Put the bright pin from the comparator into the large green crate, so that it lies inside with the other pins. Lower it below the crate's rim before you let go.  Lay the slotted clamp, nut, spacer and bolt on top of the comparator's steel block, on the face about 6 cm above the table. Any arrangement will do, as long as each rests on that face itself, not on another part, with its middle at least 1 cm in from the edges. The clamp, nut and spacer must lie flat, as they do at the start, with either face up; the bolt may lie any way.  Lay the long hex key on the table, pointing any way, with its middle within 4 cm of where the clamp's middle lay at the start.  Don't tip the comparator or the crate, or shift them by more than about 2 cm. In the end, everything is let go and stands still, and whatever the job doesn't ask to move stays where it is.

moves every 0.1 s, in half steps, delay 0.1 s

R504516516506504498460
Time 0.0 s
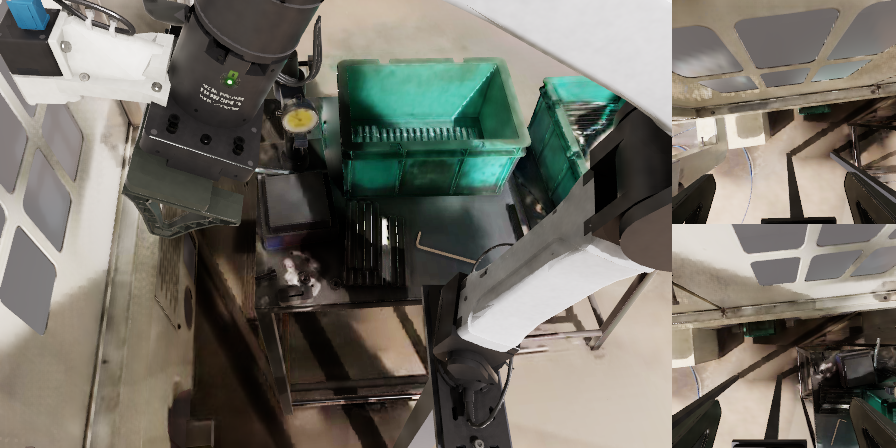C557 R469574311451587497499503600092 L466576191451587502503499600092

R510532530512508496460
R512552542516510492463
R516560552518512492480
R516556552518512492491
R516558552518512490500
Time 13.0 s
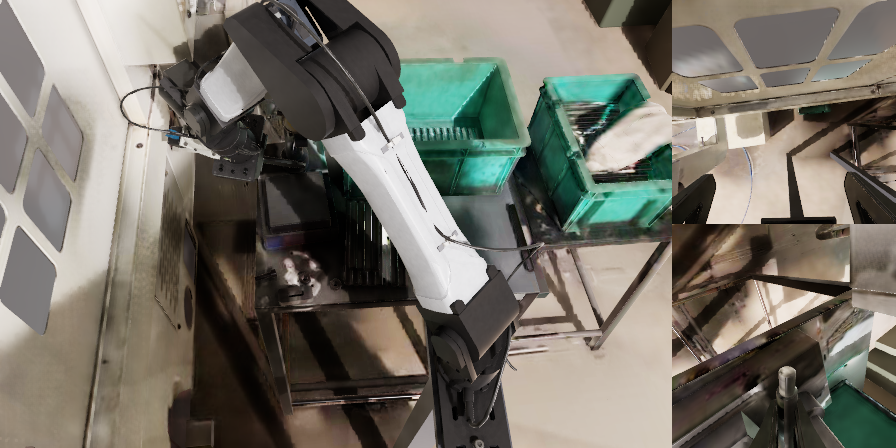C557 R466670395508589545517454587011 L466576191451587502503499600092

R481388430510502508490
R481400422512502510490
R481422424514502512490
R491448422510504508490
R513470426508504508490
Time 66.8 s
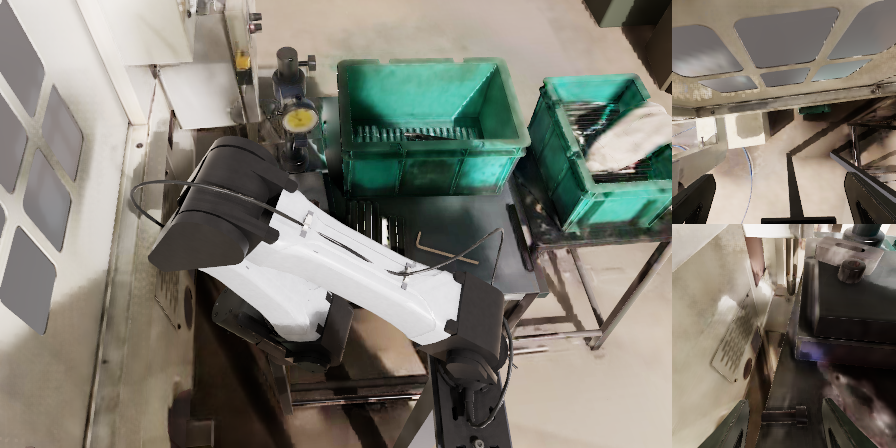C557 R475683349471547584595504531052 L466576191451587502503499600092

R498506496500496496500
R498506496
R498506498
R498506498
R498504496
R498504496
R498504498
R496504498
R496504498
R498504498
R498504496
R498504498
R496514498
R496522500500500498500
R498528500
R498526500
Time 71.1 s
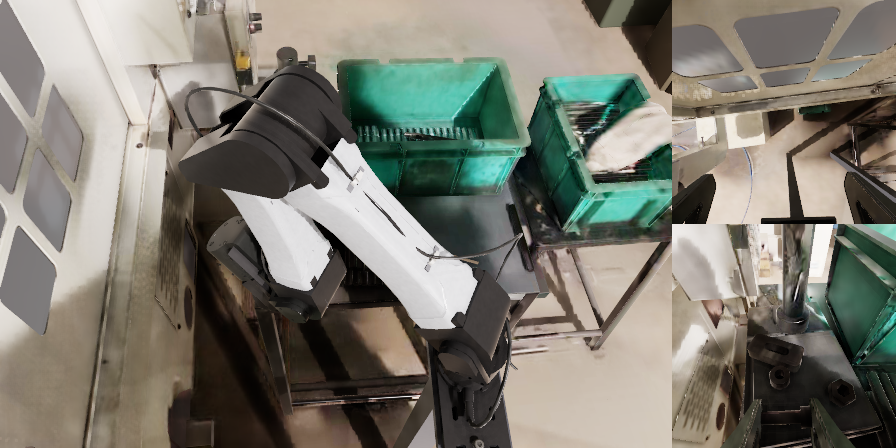C557 R482669367496536593600501504034 L466576191451587502503499600092

R496502504
R496500504
R496500504
R496500504
R496500504
R496500504
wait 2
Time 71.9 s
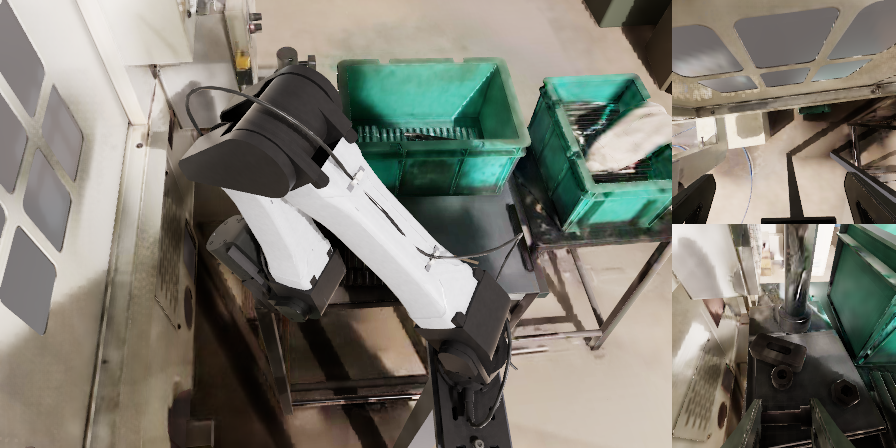C557 R482669367495537593600501505034 L466576191451587502503499600092

hold
hold
R500504504
R502508506500502500490
R502510506
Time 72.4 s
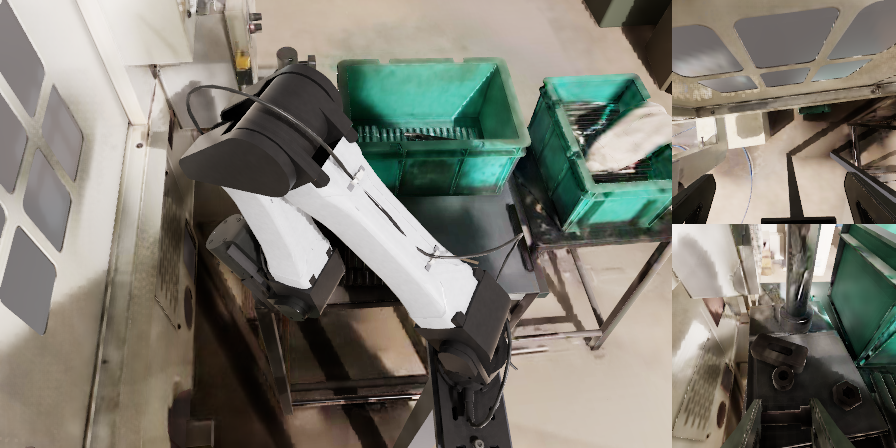C557 R482669367495537593600501505034 L466576191451587502503499600092

R502514506
R504518504500502498490
R504514500
R502506496
R504504496500500500519
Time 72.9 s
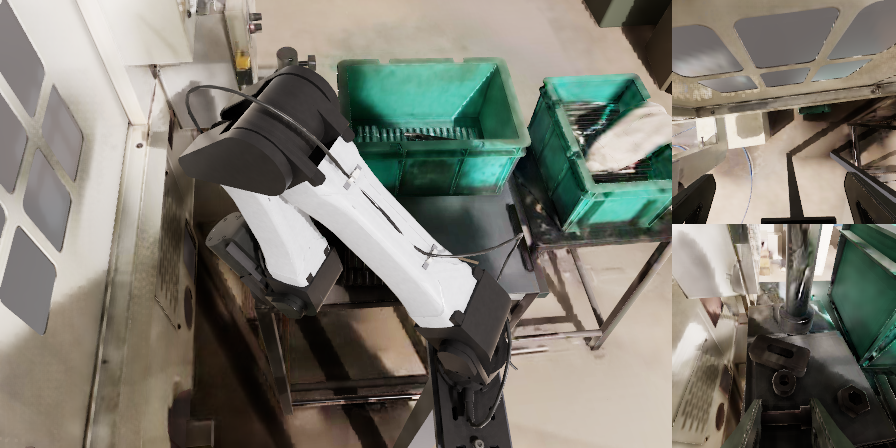C557 R481671369496537593600500504034 L466576191451587502503499600092

R504504496500500500519
R502504496500500500512
R504504496
R504504496
R504504496
R504504496
R504504496
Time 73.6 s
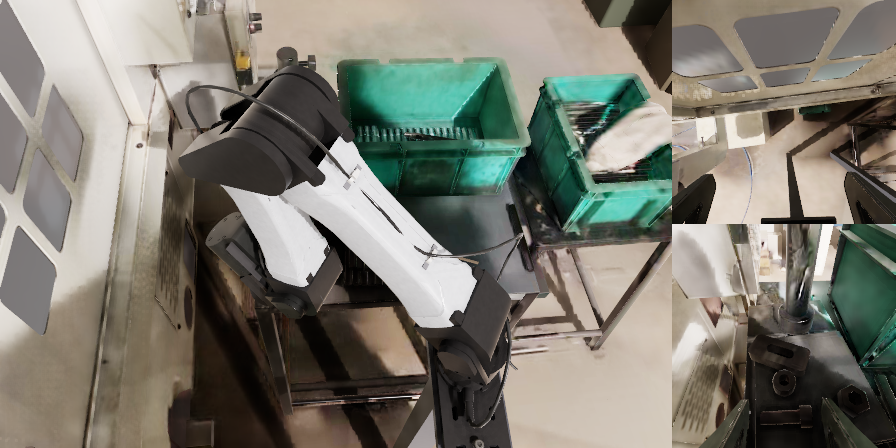C557 R481671369496537593600501504052 L466576191451587502503499600092

R504504496
R504504496
R504504496
R504504496
R504504496
R504504496
R504504496
R504504496
R504502496
R502502496
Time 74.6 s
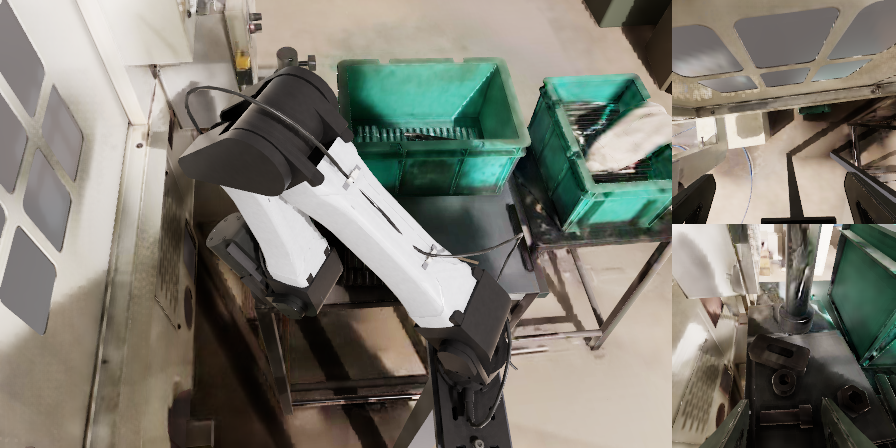C557 R482671369496537593600501504052 L466576191451587502503499600092

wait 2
R504500498
R504500498
hold
R498478496502502504500
R494456494506504508500
R492440484508504510500
R484430476510504514500
R500430474498492510500
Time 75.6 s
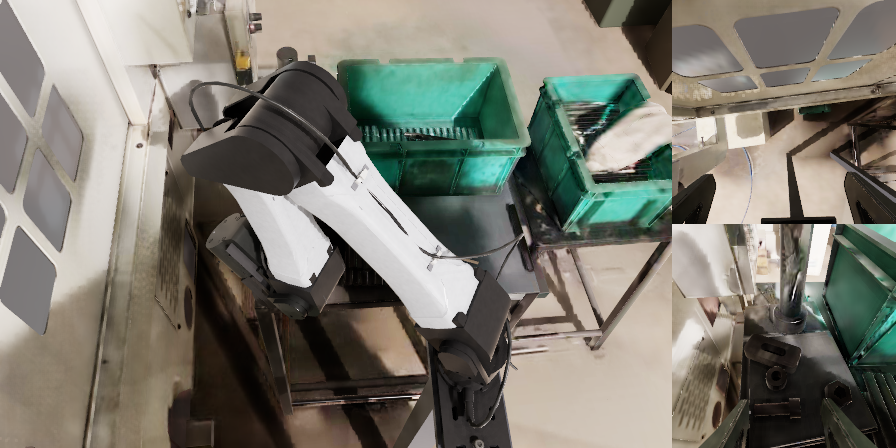C557 R483668366497538593600499503052 L466576191451587502503499600092

R520432478486482508500
R532432480476472506478
R534442482470464502478
R528450484470458500489
R524460482470454500500
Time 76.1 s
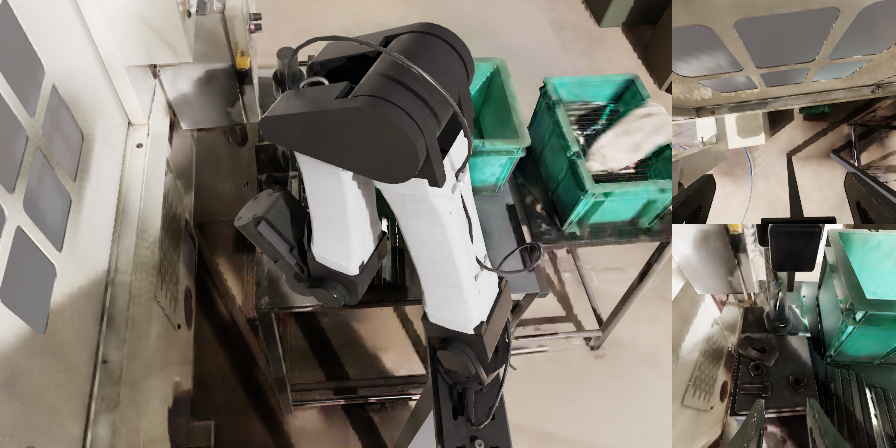C557 R492655362488549587599500513030 L466576191451587502503499600092

R524476482470450496500
R526488482470448496500
R528502482472446494500
R528510482474444494500
R528520488474442492500
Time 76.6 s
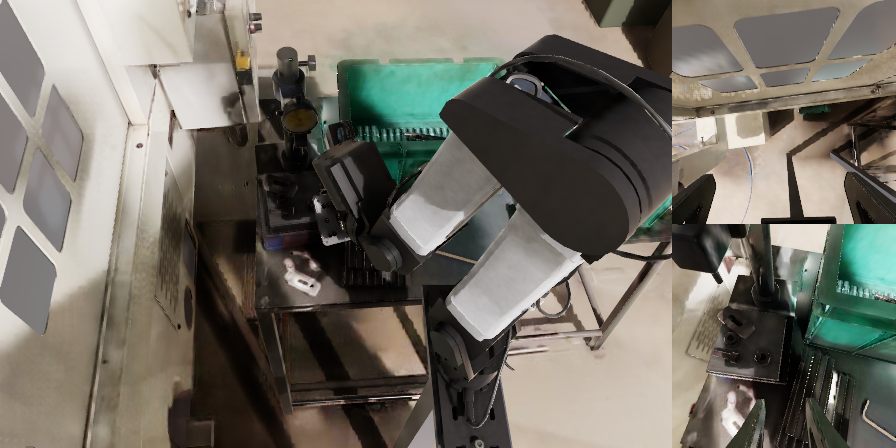C557 R507653361476570568594500534030 L466576191451587502503499600092

R528526496476440492500
R528526502482438494500
R526524512488438496500
R510512512496448498500
R514514512498448496500
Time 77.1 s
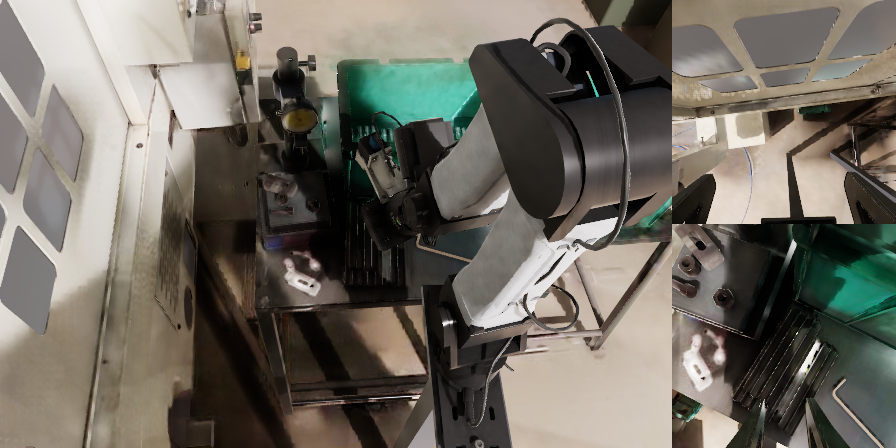C557 R519663360470584546585501553030 L466576191451587502503499600092

R528520516496450494500
R526514518498460496500
R530516520502456494500
R538522522500454490500
R532516520502462492500
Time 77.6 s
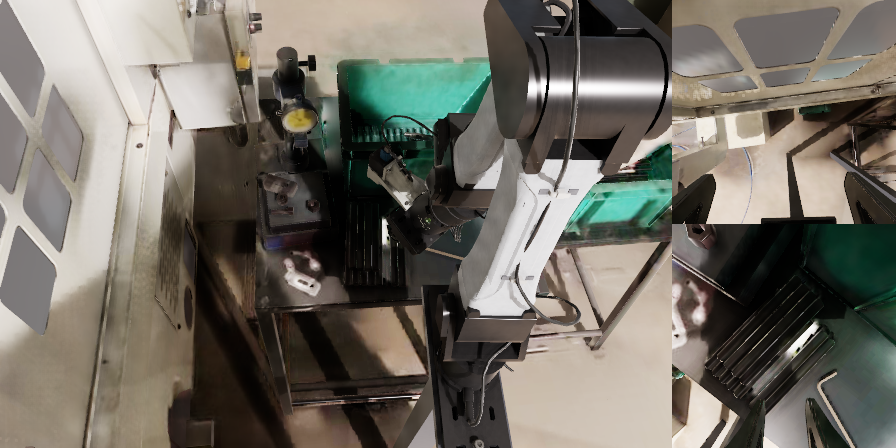C557 R527670360468590530572502570030 L466576191451587502503499600092

R536518522502462488500
R548522520500460482500
R542520518500468484500
R544518516500464482500
R544520514498460480500
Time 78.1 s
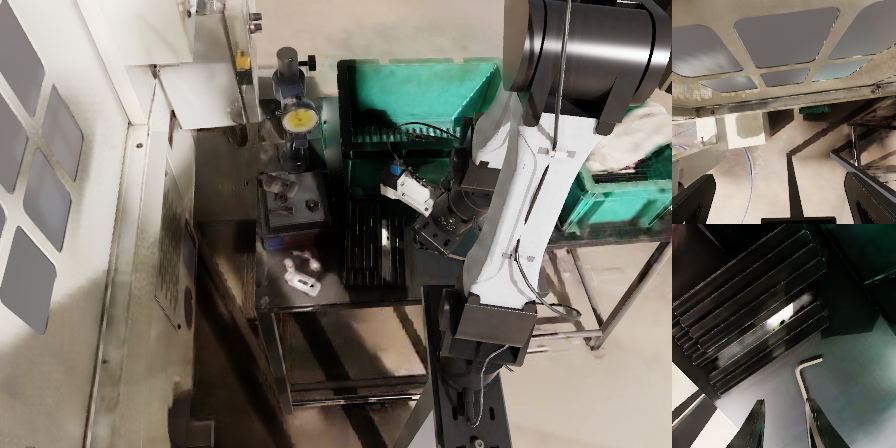C557 R536676361472594519557500582030 L466576191451587502503499600092

R536514514500468484500
R524510512502466482500
R518508508500460480500
R520514504496462478500
R524518502494466478500
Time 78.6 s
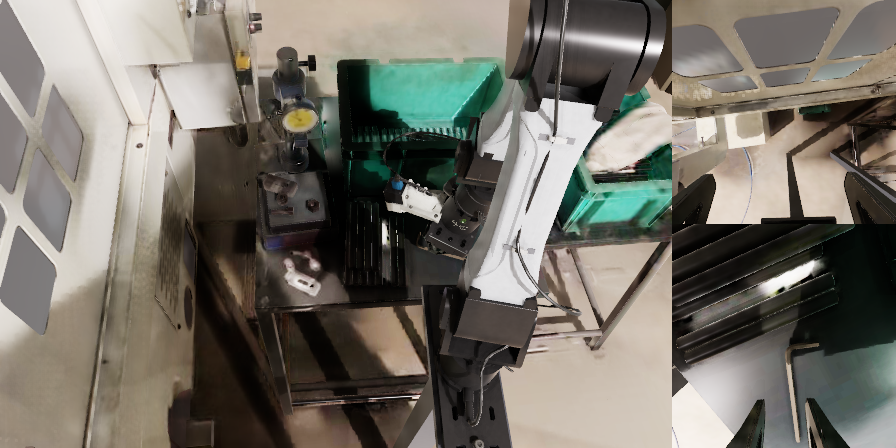C557 R542680361482598511539497592030 L466576191451587502503499600092

R518514504494474484500
R514512506496484490500
R512508510498492496500
R510508508498498500500
R510508510498500502500
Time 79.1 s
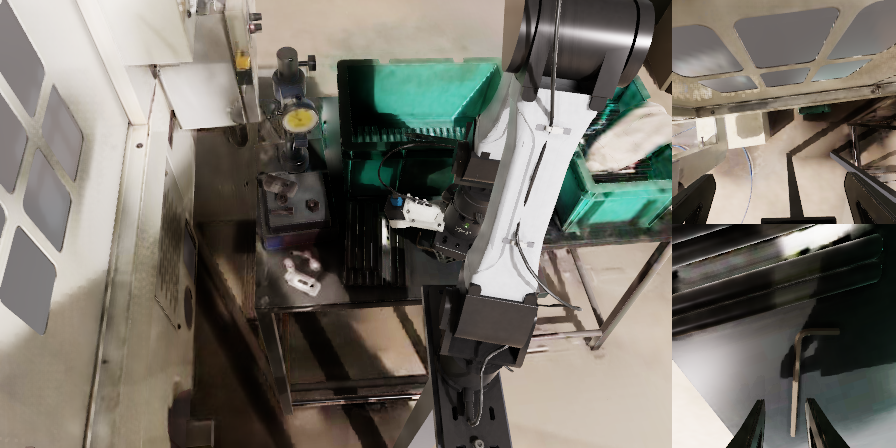C557 R545684359490599504529499596030 L466576191451587502503499600092

R508506510
R502500516502500506500
R496496520506500508500
R494494520506500508500
R492496514504500508500
